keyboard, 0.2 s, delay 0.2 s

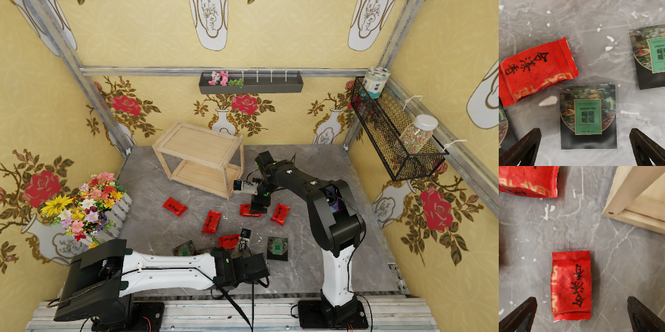R 10 736 429, -42 91 4, 8 -1 100, 91. L -28 749 202, 13 90 42, 97 -2 -26, 91. Camera 799, 0 77 64, 100 1 0

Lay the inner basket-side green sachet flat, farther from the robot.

-
